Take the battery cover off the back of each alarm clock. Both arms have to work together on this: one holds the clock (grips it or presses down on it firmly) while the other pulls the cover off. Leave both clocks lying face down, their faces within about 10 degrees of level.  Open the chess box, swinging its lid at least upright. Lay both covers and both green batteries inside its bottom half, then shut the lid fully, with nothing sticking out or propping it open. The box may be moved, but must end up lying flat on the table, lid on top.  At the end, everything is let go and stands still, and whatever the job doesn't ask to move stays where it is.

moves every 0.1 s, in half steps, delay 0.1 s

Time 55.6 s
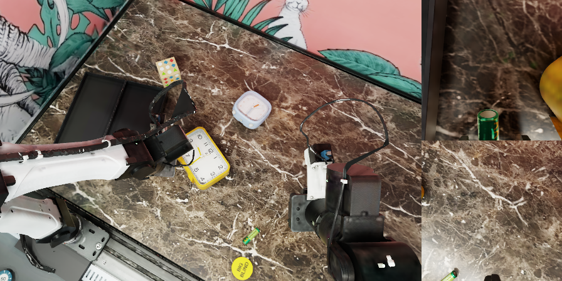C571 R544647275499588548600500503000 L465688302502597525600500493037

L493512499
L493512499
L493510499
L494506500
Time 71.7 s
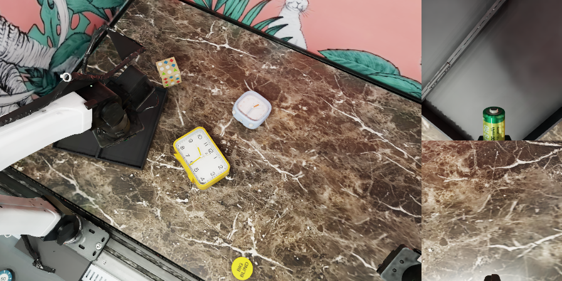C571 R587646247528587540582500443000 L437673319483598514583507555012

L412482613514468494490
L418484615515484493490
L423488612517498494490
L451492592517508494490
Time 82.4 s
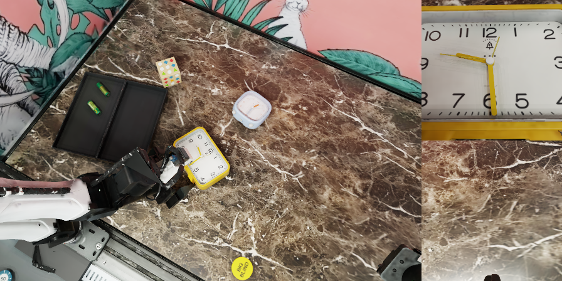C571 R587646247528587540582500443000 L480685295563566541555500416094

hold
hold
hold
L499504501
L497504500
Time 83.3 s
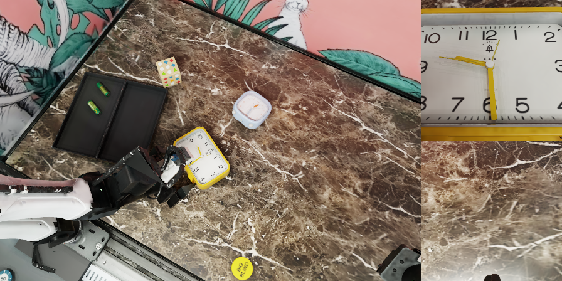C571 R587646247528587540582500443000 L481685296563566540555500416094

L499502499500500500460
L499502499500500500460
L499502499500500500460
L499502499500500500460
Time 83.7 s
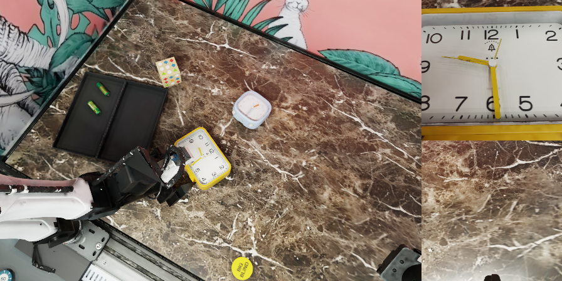C571 R587646247528587540582500443000 L481685296563566540554499416087

hold
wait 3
L497490500
L499480499
L499462499494492509490
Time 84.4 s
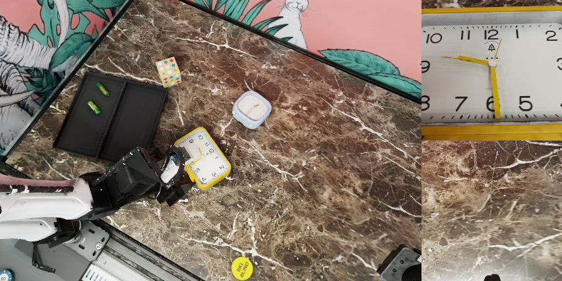C571 R587646247528587540582500443000 L481685296563566540554499416087

L500444500490486513490
L503430503482476524490
L497430503476468533490
L484448499468460541490
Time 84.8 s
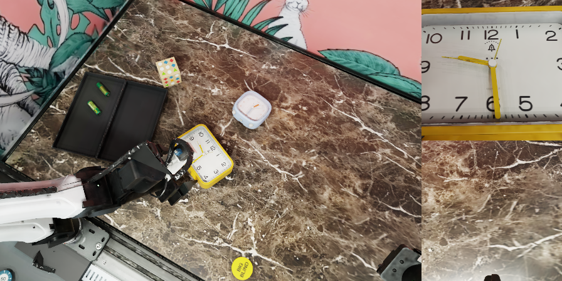C571 R587646247528587540582500443000 L483677296558572539558498419087

L467464496462452547490
L456480493458446551490
L452482489455444551490
L452476489454440547490
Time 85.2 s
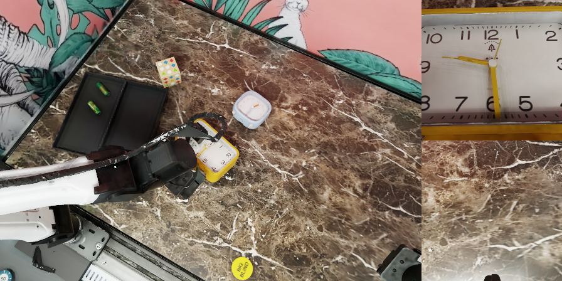C571 R587646247528587540582500443000 L485668296537587534573496432087

L453470488454438541490
L455468483449438537490
L453470482448438536490
L452472481444438532490
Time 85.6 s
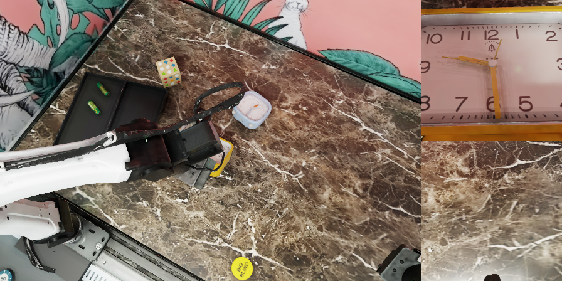C571 R587646247528587540582500443000 L485664296515597520589496455087

L455474475441440529490
L453474471438442526490
L459474468438444523490
L461476465437448519490
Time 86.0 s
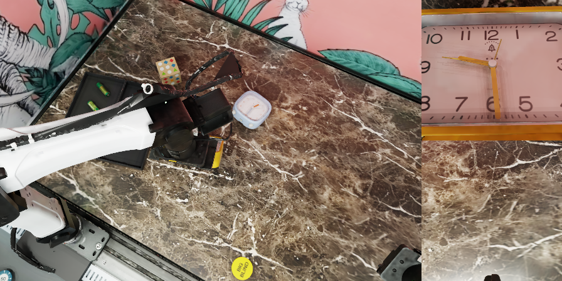C571 R587646247528587540582500443000 L484661297505600498598495483087

L463478464435452515490
L466480464434458511490
L471480463434462508490
L477482463434470505490
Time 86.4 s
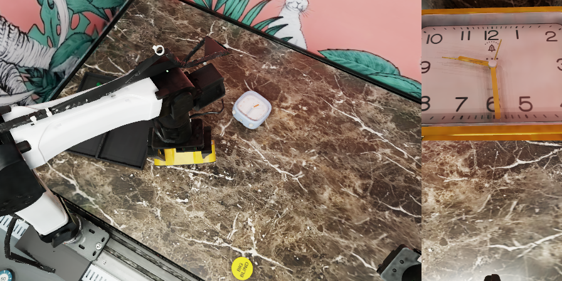C571 R587646247528587540582500443000 L482661297506596473600496508087

L480482463436476502490
L481482462441484501490
L484482462445492499490
L486484463453498502490
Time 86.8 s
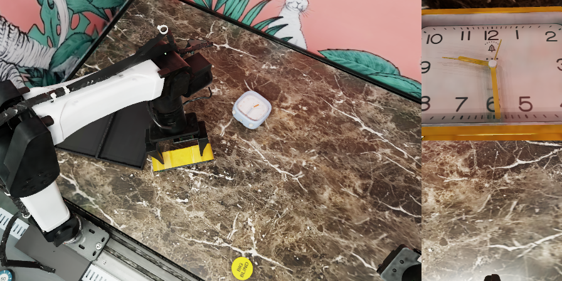C571 R587646247528587540582500443000 L481663297513587452598497521087

L487484465459500502490
L486482466469500503490
L486482466475500506490
L484482470479500507490
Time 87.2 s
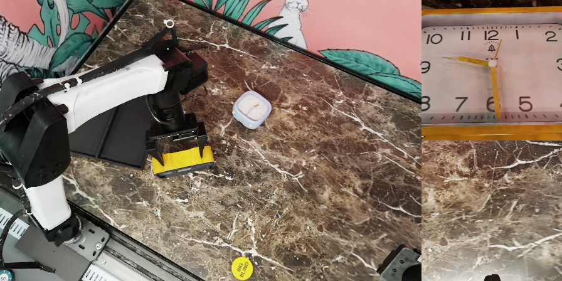C571 R587646247528587540582500443000 L481663296515581443598497521087

L486482472480498509490
L486482472480498509490
L486484472480498509490
L484484473482498510490
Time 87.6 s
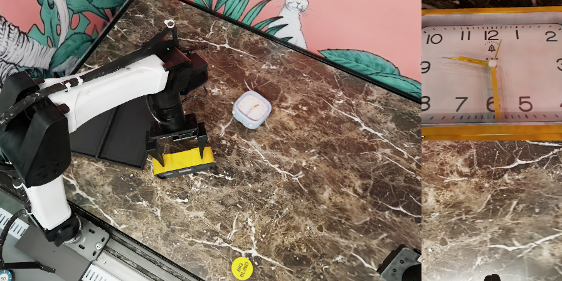C571 R587646247528587540582500443000 L481663296516580442598496521087

L483482478486498509490
L484482482489498509490
L486484486492498506490
L490488490494500506490
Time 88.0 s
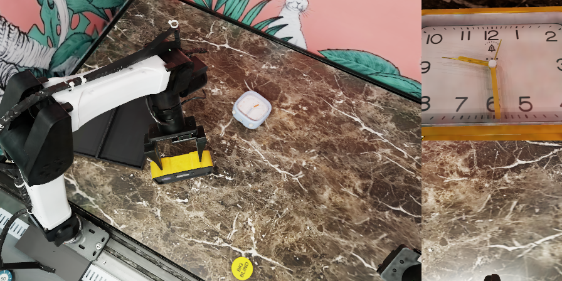C571 R587646247528587540582500443000 L480662293514577437598500522087

L493492496
L497494500
hold
hold
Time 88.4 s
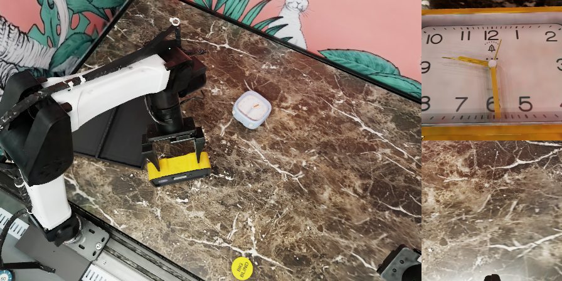C571 R587646247528587540582500443000 L479661293513575436598502522087

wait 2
L499508501
L499514501
L500518503
L500522500
L500524500
L499524501
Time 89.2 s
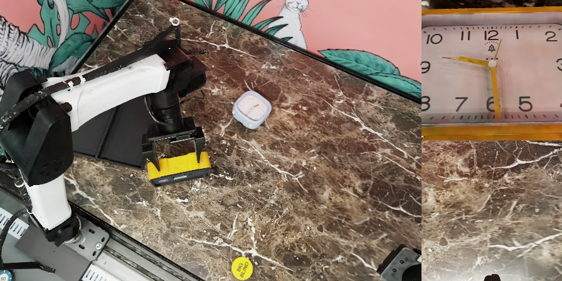C571 R587646247528587540582500443000 L479661293513576436598502522087

L499520501501500499514
L500518500501500499510
L500518500500500500509
L501516501
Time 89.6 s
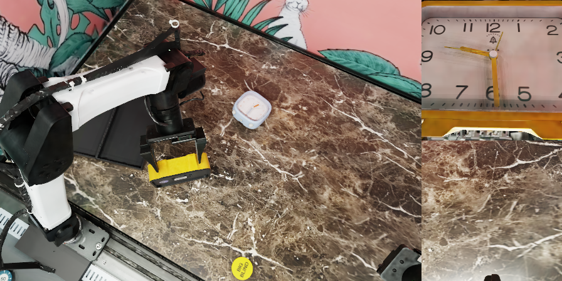C571 R587646247528587540582500443000 L479662292513575435598502522095

L500516503
L500516503
L500504503510500501500
L501492504518500504500
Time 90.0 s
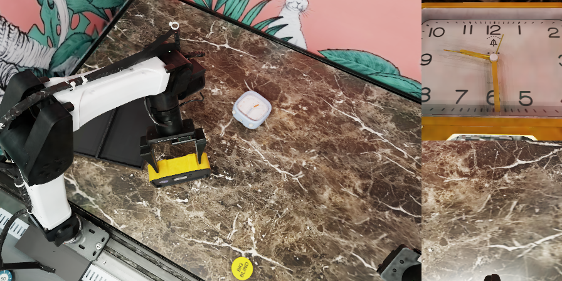C571 R587646247528587540582500443000 L479663292514575436598501522095

L500478503544500509500
L499464504567500515500
L497464506586500518500
L499474516594496519500
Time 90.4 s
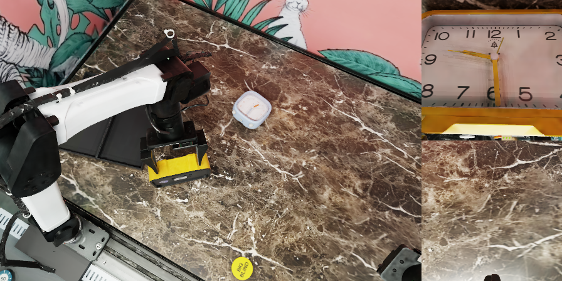C571 R587646247528587540582500443000 L479661291509586449598502520095

L495492528598492520500
L496498535598488520500
L499492541602488516500
L502482547605488513500
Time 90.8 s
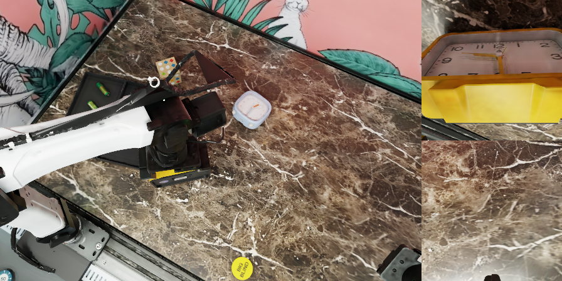C571 R587646247528587540582500443000 L479660288497599488599505516095

L503474548608488510500
L502468549609488509500
L500464548610488507500
L500462548610490507500
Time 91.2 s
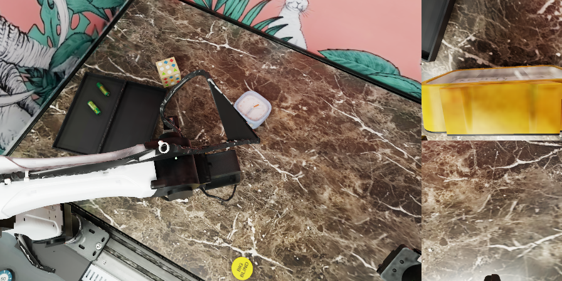C571 R587646247528587540582500443000 L479660289488594532598507517095

L500466545610492507500
L498468542609494512500
L498470537583494506500
L499472533558498498500
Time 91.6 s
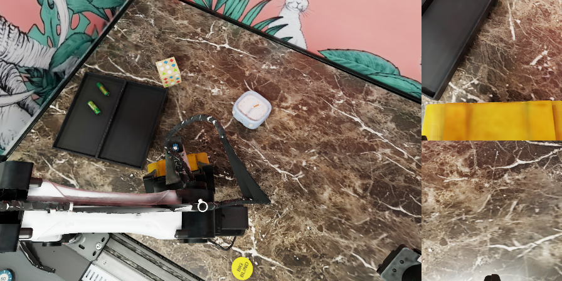C571 R587646247528587540582500443000 L479661291479565573597507521095

L500474525535500493500
L500480520525502494500
L503482514518502496500
L504484513514504497500
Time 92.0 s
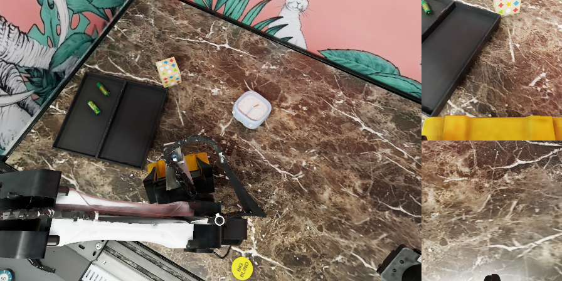C571 R587646247528587540582500443000 L478661293479558578597504523095

L506484511514504497500
L504484510513504498500
L506484511513504498500
L506484511513504498500
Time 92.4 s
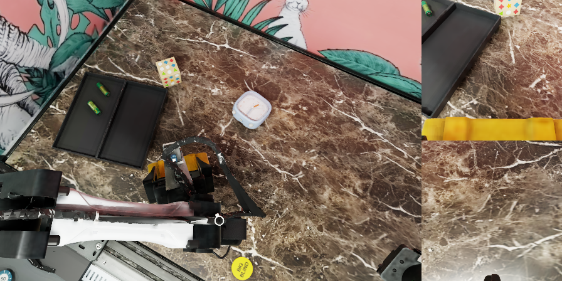C571 R587646247528587540582500443000 L478661293479558579597503523095

L506486508510504498500
L503488506508504500500
L503492503
L500496500
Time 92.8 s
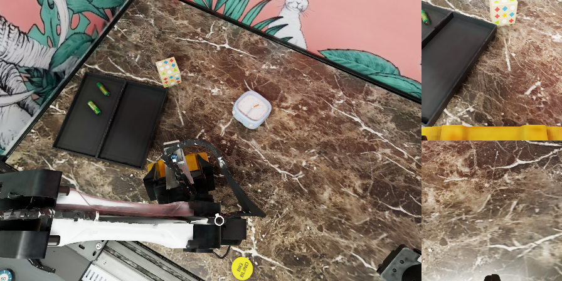C571 R587646247528587540582500443000 L479659294481554582598501522095

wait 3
L501506501
L506512503
L506520503
L507526501
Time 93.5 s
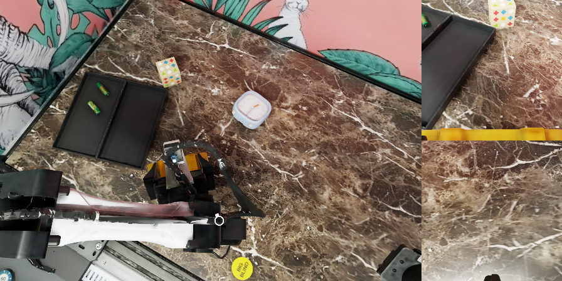C571 R587646247528587540582500443000 L479659295482553583598501521095

L506528500
L507528501
L507522501
L507518501
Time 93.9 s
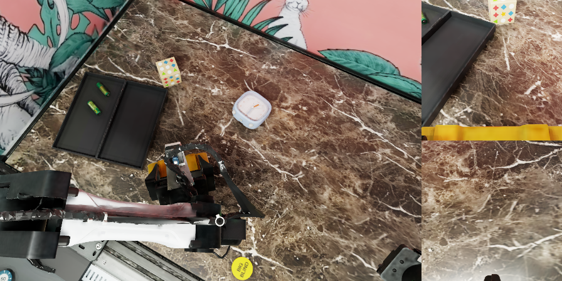C571 R587646247528587540582500443000 L479662295481553583598501521095

L506514500
L504510501
L504510501
L503508500
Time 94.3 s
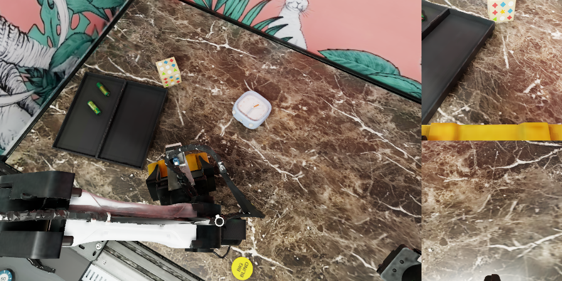C571 R587646247528587540582500443000 L479663295482553583598500521095

L503508500
L503508500
L501506501
L501504501
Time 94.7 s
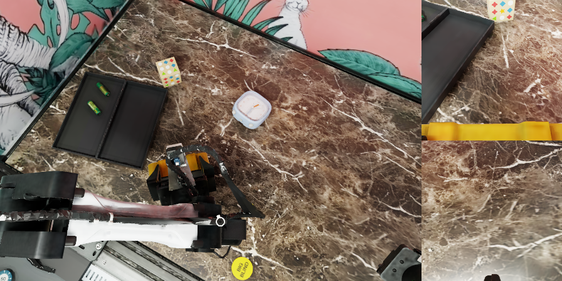C571 R587646247528587540582500443000 L480664295482553583598501521095

hold
hold
hold
hold
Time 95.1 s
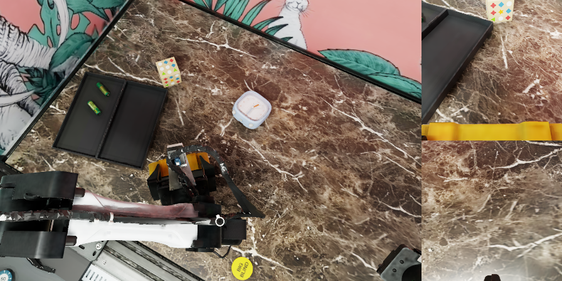C571 R587646247528587540582500443000 L480664295482553583598501521095

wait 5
L500502497499498499460
L500502497499498499460
L500502497497498500460
L500502497497498500460
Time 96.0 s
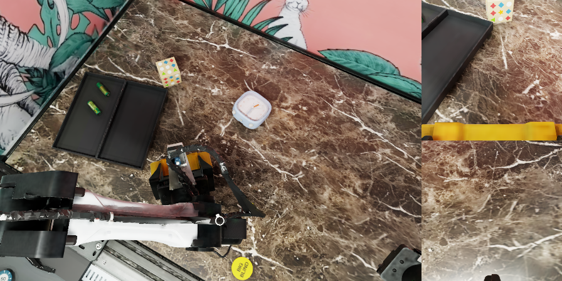C571 R587646247528587540582500443000 L480664295482553583598501521087

L500502497499498499460
hold
hold
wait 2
L499492499
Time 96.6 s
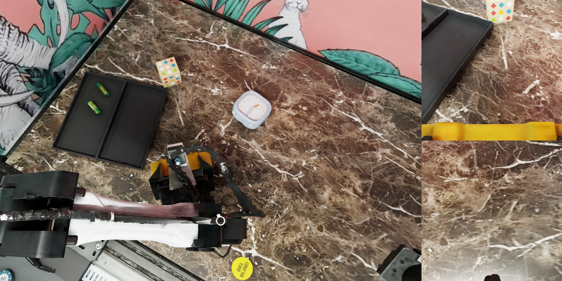C571 R587646247528587540582500443000 L480664295482553583598501521087

L499482499
L500470500491500497490
L500458500484500496490
L499456501470498493490
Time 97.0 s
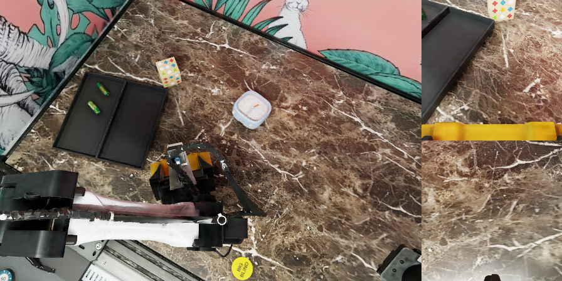C571 R587646247528587540582500443000 L480663295481555581597501523087

L497452500459500490490
L497454503456500488490
L499458504456502485490
L503464503456502485490
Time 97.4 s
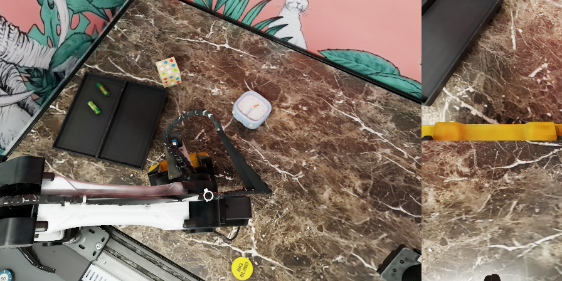C571 R587646247528587540582500443000 L479662295479575563596503529087

L504470501456502482490
L507474501457502481490
L506478500457502478490
L508482500457500475490
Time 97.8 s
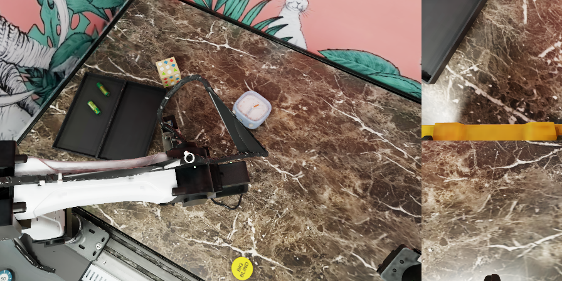C571 R587646247528587540582500443000 L479663295480588542595506532087

L511484500459500474490
L513486501459500471490
L514486500459500471490
L514490500459498468490
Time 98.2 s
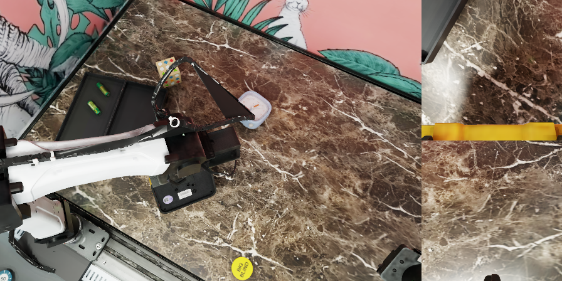C571 R587646247528587540582500443000 L478666295485598516593508537087

L516494498459500468490
L516502496459500468490
L511510494459500471490
L508522491457502472490
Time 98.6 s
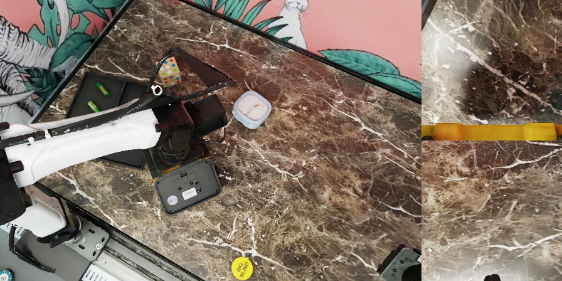C571 R587646247528587540582500443000 L479668296498600493591505541087

L508528491454502472490
L510534490456502471490
L513534490456504468490
L514532489462506471490
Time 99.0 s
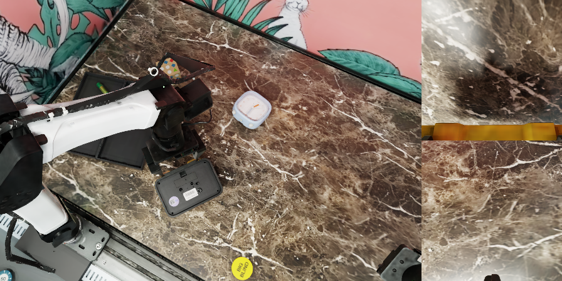C571 R587646247528587540582500443000 L478675295509594468589506544087

L515530490466506472490
L513522490479506476490
L510514490486506480490
L508500491494506486490
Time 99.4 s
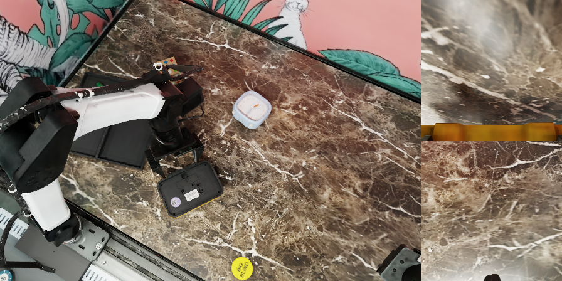C571 R587646247528587540582500443000 L479683295517586453590506544087

L508492494497506489490
L504488496500504492490
L501488496500504494490
L500488497
